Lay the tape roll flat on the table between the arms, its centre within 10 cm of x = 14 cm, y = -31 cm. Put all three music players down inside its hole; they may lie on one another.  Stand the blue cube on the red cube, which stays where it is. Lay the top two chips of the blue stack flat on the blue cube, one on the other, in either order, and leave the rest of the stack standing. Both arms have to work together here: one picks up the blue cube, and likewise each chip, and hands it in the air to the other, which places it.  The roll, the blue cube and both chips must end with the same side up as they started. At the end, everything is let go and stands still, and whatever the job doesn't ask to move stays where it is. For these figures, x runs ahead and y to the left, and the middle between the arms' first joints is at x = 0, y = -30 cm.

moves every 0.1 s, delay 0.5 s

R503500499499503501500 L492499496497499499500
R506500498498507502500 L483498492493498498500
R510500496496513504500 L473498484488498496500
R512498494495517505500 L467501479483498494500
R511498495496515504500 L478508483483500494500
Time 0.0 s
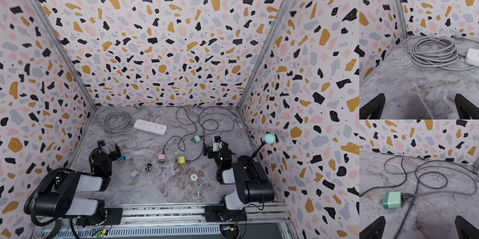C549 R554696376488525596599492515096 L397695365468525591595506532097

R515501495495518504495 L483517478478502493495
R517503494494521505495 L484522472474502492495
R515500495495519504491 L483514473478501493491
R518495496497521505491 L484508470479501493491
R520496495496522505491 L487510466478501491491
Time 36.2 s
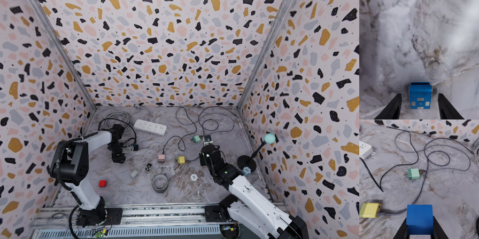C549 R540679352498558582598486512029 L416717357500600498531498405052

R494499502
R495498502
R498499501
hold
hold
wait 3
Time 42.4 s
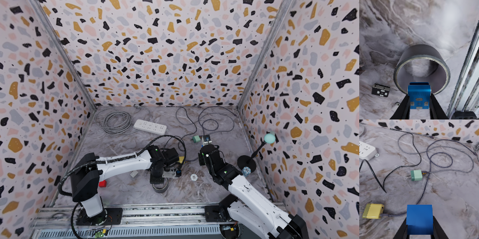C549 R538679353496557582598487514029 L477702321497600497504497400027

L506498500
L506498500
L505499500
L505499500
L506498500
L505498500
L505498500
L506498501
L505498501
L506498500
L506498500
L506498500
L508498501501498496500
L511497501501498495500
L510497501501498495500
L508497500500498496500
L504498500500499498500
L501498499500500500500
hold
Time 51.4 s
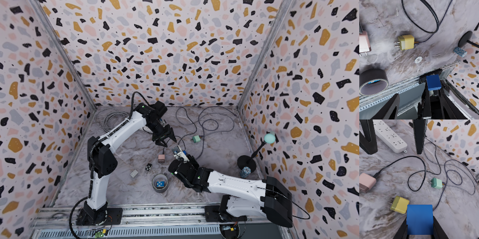C549 R508681344494549587582453533029 L493674357557580481582447523057

R492489504506502497500 L503498499501499497500
R494489506505502498500 L502494500502499496500
R496489508504502499500 L502490501503499496500
R495489510503502499500 L501489501503500496500
R495490512503502499500 L501487500503500496500
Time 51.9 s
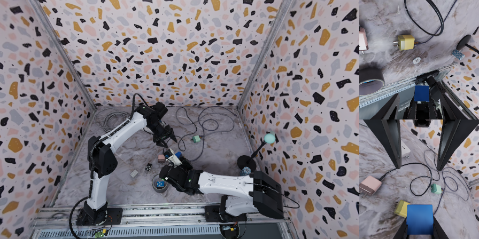C549 R503680343495544590578446531029 L493676357557580480581448528057

R497492510503502499500 L500487500503500496500
R499494508502502499500 L500487500503500496500
R499495505 L500487500503500496500
R499495505 L500487499503500496500
R499495505 L500487499502500497500
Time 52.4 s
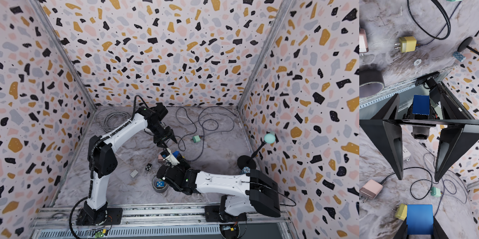C549 R501679344495542591577444530029 L493678357557580480581449529057

R499495505 L500487499502500497500
R500495505 L500486499503500496500
R500495505 L500486499503500496500
R500496504 L500486499503500497500
R500497503 L500486499503500497500
R500497503 L500486499503500497500
R500497503 L500486499503501496500
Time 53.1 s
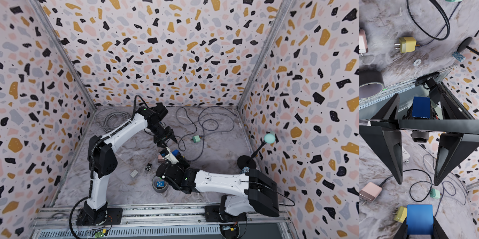C549 R500678345495542591577444530029 L494679358557579481581449529057

R501496503 L500486499503501496500
R501496503 L500487499502500497500
R500496503 L500489499502500497500
R501496503 L500489499502500497500
R501496503 L500489499502501497500
R501497503 L500490499502501497500
R501497503 L500490499502500497500
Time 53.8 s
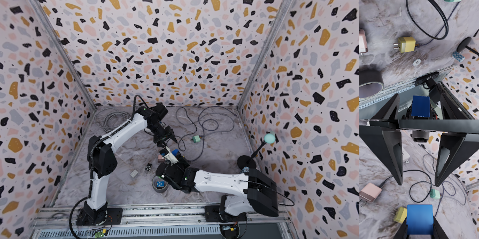C549 R500678345496542591577444529029 L494678358558579481580448529057

R501497503 L500490499502500497500
R501496503 L500490499502500497500
R501497503 L500490499502500497500
R501497502 L500491499502501497500
R501497502 L500492500
R501497502 L500495500
R501497502 L501498500
R501498502 L501498500
R501498502 L500498500
R501498502 L500498501
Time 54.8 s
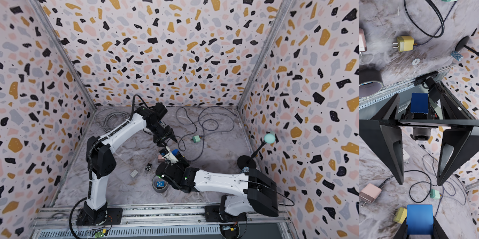C549 R500678346496541591577444529029 L493676357559579482580447528057

R502498502
R502498502
R502498502
R502498502
R502498501
R501498501
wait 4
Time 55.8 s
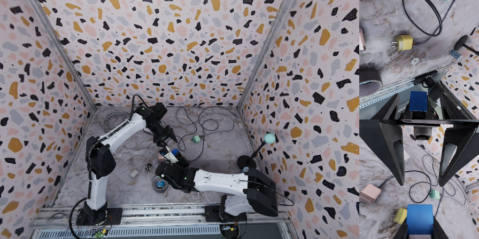C549 R500678346496541591578444529029 L494676357560578482579446528057

L502499494
L503499489501500499500
L502499488
L503501487500499499500
L504502490
L504505490
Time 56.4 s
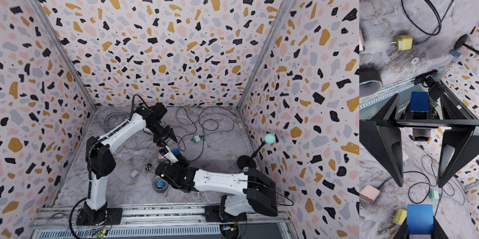C549 R500677346497541591578443528029 L494675357560578482579446527057

L504505493
L504505493
L504505493
L503505493
L503504493
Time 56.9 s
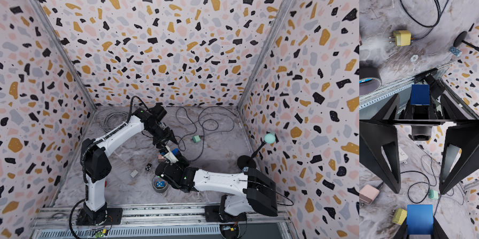C549 R500677346497541591577443528029 L494674353561577483579444526057

L502504496
L501504498
L500505498
L499505498
L499505498
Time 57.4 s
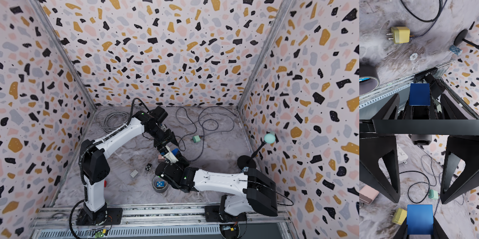C549 R500677346497541591577443528029 L496675351562577483578443526057

L499505498
L499505498
L499505498
L499504498
L499504498
L500504498
L500503499
L500503499
L500503499
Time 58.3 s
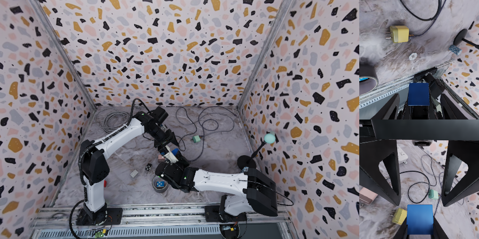C549 R500677346497541591577443528029 L496675350562577483578443526057

L500503499
L499503499
L499503499
L499503500
L499502500
hold
L499502500
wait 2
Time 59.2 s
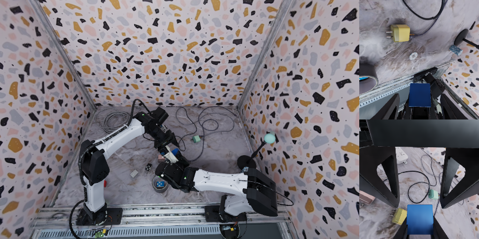C549 R500677346497541591577443528029 L496675350562577482578444527057

L500502499
L501502498
L501501498
hold
hold
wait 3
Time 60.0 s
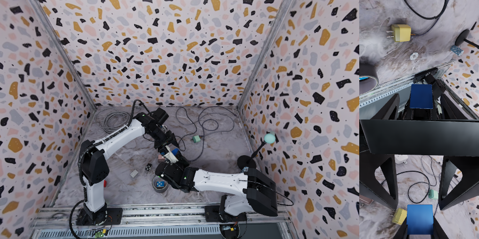C549 R500677346497541591577443528029 L496676349561577482578444527057

L500500500
L500500500500500500495
L500500500500500500495
L500500500500500500491
L500500500500500500491
L500500500500500500491
L500500500500500500491
L500500500500500500491
L500500500500500500491
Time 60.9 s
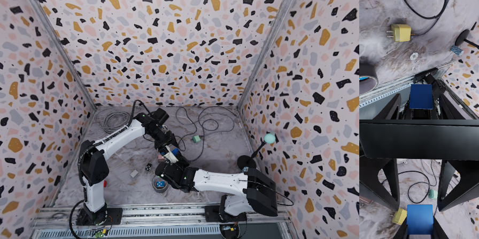C549 R500677346497541591577443528029 L496676349561577483578444527052

L500500500500500500491
L500500500500500500491
L500500499500500500491
L499501499499500500491
L499501499499500500495
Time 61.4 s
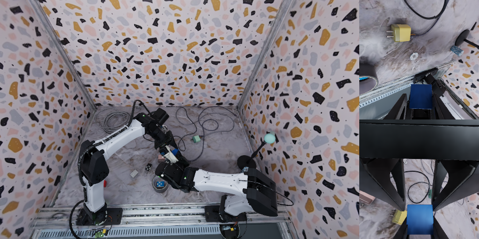C549 R500677346497541591577443528029 L496676349561577483578444527036

L499501499499500501495
L499500499499500501495
L499500499499500501506
hold
hold
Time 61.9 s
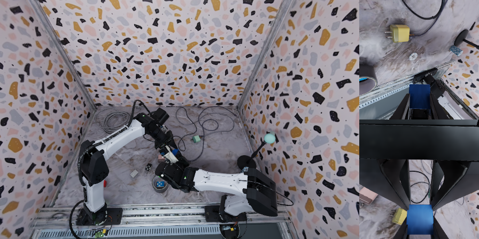C549 R500677346497541591577443528029 L497676349561577483578444527028

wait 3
R500500500500500500532
R501500500500500500532
R501500500500500500519
L502500502
L502500502
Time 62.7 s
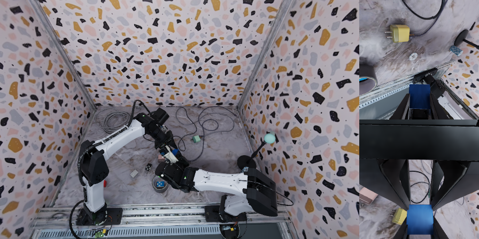C549 R500677346497541591578443528029 L497676349561577484578444527028

L502501502
R507502495501502500500 L497499510501501499500
R514504489501503501500 L491497517501502500500
R530506492503509503500 L482501512503508503500
R543508495505514504500 L472510504503513507500
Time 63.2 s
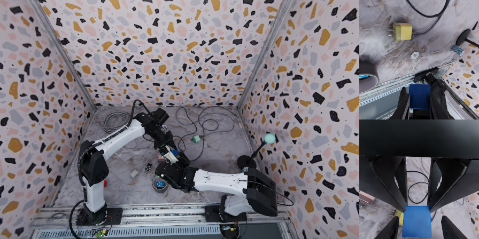C549 R500677346497540591578443527060 L496676348560578482579445528028

R539506499505514503500 L473516496502513508500
R541506503505516504500 L472519490502515510500
R546505506506518505500 L469520489503517510500
R545506505505517505500 L470519490503516509500
R547505504506517505500 L466521488503518509500
R547505503506518506500 L463522485503519510500
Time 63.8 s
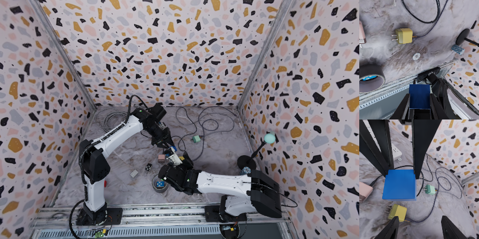C549 R507678344503538592581446520060 L491673351558580482581446521028

R544505502505517504500 L466518486503518509500
R545505501505518505500 L463516485504518508500
R548506500505518505500 L461515484505520507500
R546507499505516504500 L463513485504518506500
R547506497505517504500 L462514486504519507500
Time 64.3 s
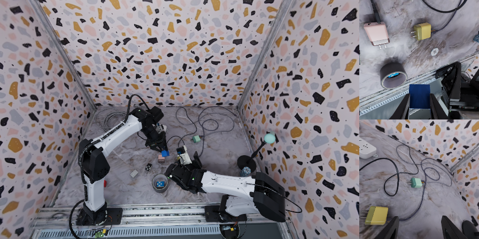C549 R521680347519534592588452500060 L482678348545586476589454502028

R546506496505518504500 L460517485504520507500
R542506495504516503500 L462516485504518507500
R545508492504517503500 L459515485504519508500
R547508490505518503500 L457514487505520508500
R542507491504516502500 L461513488504518507500
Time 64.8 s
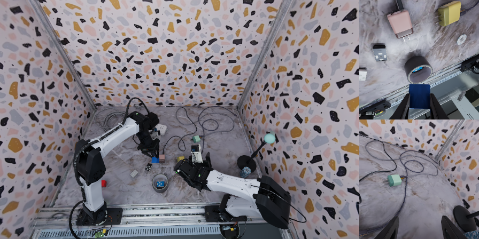C549 R538682349538531587589461476060 L470684342530591471591464479028

R543508489504517502500 L459512489504519508500
R544507487505518502500 L457510489505521509500
R538507487504516501500 L463508491504518508500
R539506485505517502500 L461505491504519509500
R541506483505519502500 L458503491503521510500
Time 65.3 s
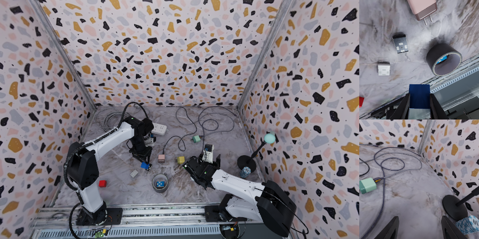C549 R552684348553530579584469456060 L457689337516594470588473460028

R535506485504515501500 L464503491501517509500
R535506483504516501500 L462500489501518511500
R536506481504518502500 L459499487500520512500
R542506479505522504500 L453499483498523515500
R542507477505524504500 L450497483497525516500
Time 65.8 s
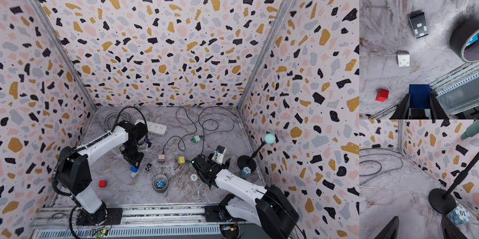C549 R568686345569529566572480434060 L443692333499597475578485439028

R538509476504523505500 L450499483496526517500
R535511476504523506500 L451502482495526517500
R528513480502519506500 L452505481494526518500
R521515484501514506500 L453508481493526518500
R512516491500507505500 L456512481492524517500
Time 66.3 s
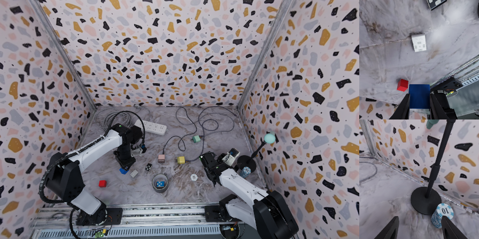C549 R583687340583529548552491415060 L431691330482597481562496422028

R506517495499503504500 L461514484493522515500
R503519497497500502500 L467514488495519513500
R501517497496499501500 L477509494497513509500
R501513496496499501500 L482509495497510507500
R500509496496499501500 L484509495497508506500
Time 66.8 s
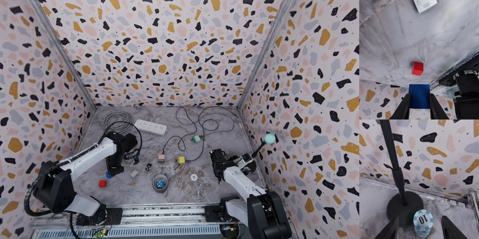C549 R594689334590532528530499405060 L417692324462591485539501408028

R500508495495499501500 L484511492496507506500
R501509494494499501500 L485510492497506505500
R501509494494500501500 L488507494498504504500
R501509494494500501500 L490508495498503504500
R500508494494499501500 L491509495498502503500
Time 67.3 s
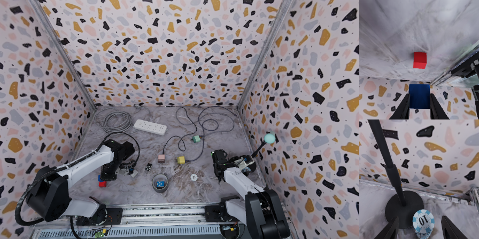C549 R595692335590533528529502404060 L408697320449585490520500402028

R500508494495499501500 L491511494497502503500
R500507494495499501500 L492511494497502503500
R501507494495500501500 L492509495497501503500
R501507494495500501500 L493506496498501503500
R501507494495500501500 L493504495497501503500
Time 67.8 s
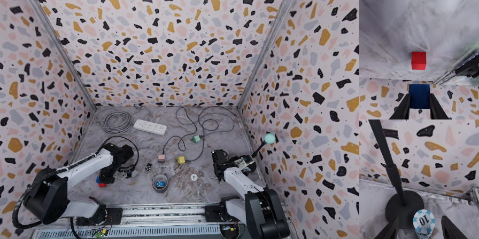C549 R595692335590533528529502404060 L406699319446584492516500401028

R500507494495499501500 L493504494497501503500
R500507494495499501500 L493504494497500503500
R500506495496499501500 L493504494497500503500
R501506495496500500500 L493503493496500503500
R501506495496500500500 L492503493496500503500
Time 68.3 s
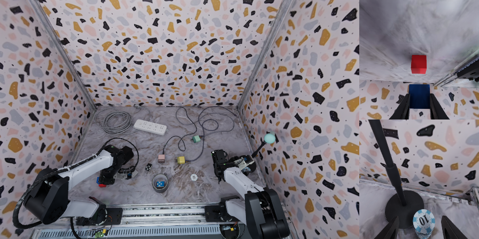C549 R595693335590533527529502404060 L406701319446584493514501401028

R501506495496500500500 L492503493496500504500
R501506495496500500500 L492503493496500504500
R501506494496500500500 L493503493496501503500
R501505494496500500500 L493503493496501503500
R500505495496500500500 L493503493496500503500
R500505495497499500500 L493504493496500503500
R500504496497499500500 L493503493496500503500
R500504496 L493503493496500503500
R500503497 L493503493496500503500
R500503497 L493503493496500503500
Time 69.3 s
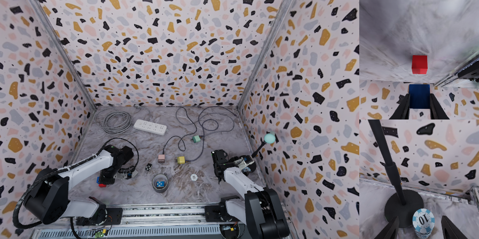C549 R595693335590534527529501404060 L406701320446584493514501401028

R500503497 L493503493496500503500
R500503497 L493503494497500503500
R500503497 L495502495497501503500
R500502498 L497501497
L498500498
L499500498
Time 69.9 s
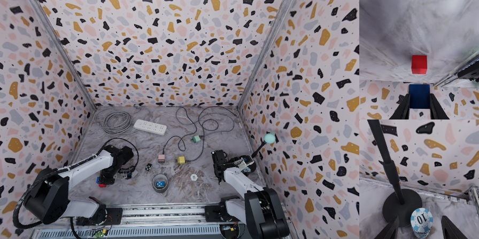C549 R595694334590534527529499404060 L405701319446584492514500401028

L499500498
L499500498
L499500498
L499500498
L499500498
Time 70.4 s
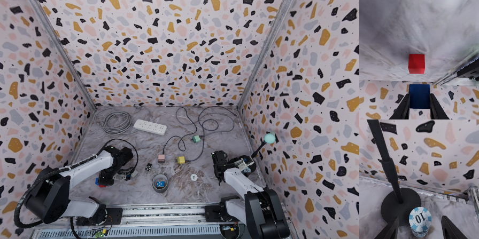C549 R595694333590534527529498404060 L404702318444583491514499401028

L499500498
L499500498
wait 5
L499505503500501500500
L498508505500502500500
L498511507501503499500
L499509509503503499500
L500509509503502498500
L501509508503501498500
L502509507503500498500
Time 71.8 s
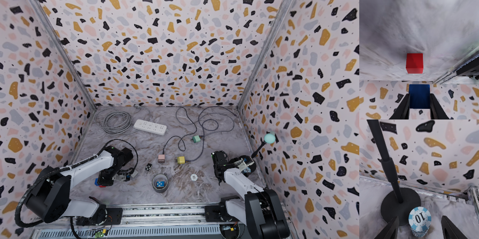C549 R595694333590534527529498404060 L403703317443581489513496401028

L502508507503500499500
L502508507504499499500
L502507506504499499500
L502506506504499498500
L502504506503499498500
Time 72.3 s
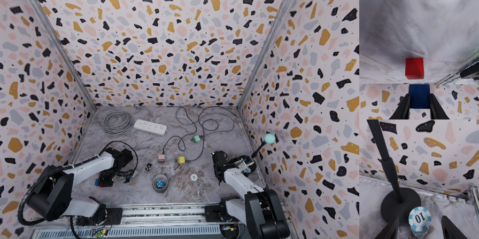C549 R595694333590534527529498404060 L403705318442581490510495401028

L502503506503499498500
L502502505503499499500
L502502505503499499500
L502502505503499499500
L502502505503499498500
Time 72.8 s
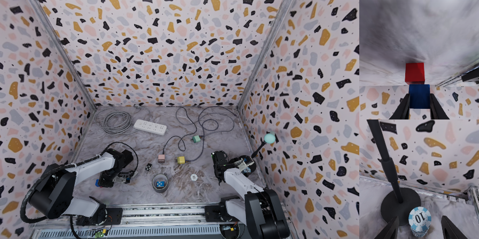C549 R595694333590534527529498404060 L402708318442581491510496401028

L502502505503499498500
L502502505503499499500
L502501505503499499500
L502501505503499499500
L502501505503499498500
L502501505503499498500
L502501505503499499500
L503501506503499499500
L504501508503499499500
L504501508503499498500
L504501508503499498500
L505500509504499498500
L505500509504499498500
L505500509504499498500
L505500509504499498500
L505500509504499497500
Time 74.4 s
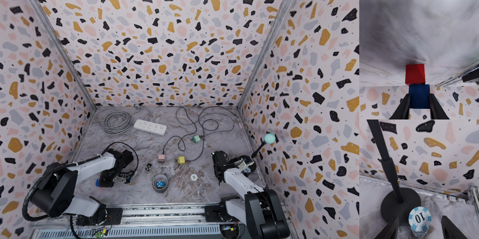C549 R595694333590534527529498404060 L402708318442581490510495401028

L505500508504499497500
L505500508504499497500
L505500508504499497500
L505500508504499497500
L505500508504499497500
L505500508504499497500
L504498506504500498500
L503496504503501498500
L502496501
L501497500
L501499500499500500500
L501501500497500501500
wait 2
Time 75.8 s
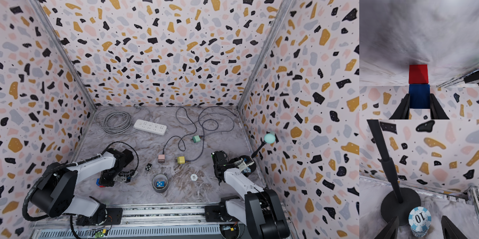C549 R595694333590534527529498404060 L403708320442581492509497400028

hold
hold
hold
hold
L500500498
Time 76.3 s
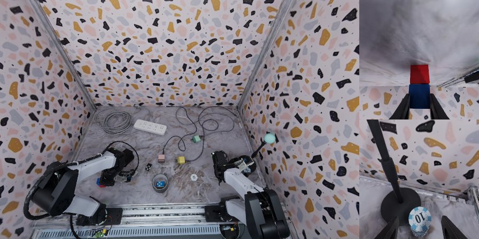C549 R595694333590534527529498404060 L403708320442581491509496401028

L500500498
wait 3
R505505501
R510511502 L500500500
R509515503 L500500501500500500538
R505514508 L500500501500500500538
R500510511 L500500501501500500523
R500509509
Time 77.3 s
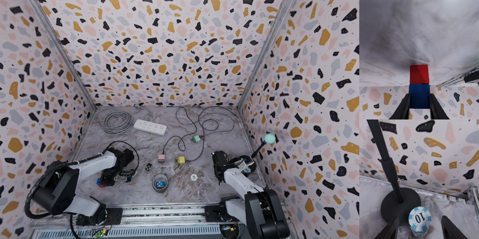C549 R595695333590534527529498404060 L403708320442581490509495401028

R499507507
R499506505
R499504504
R499504503
R499503503 L505492501
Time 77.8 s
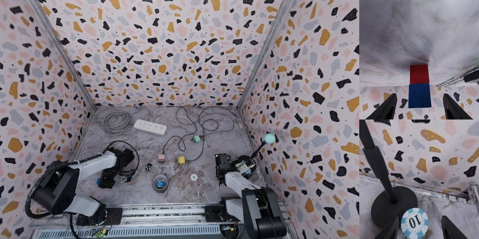C549 R598700333590534525528497404060 L403708320442581490509495401065

R499503502 L511483501
R499502502 L521478503502496497500
R499502502 L526478501503491493500
R499502502 L525487500504485490500
R499502502 L524497498505481488500
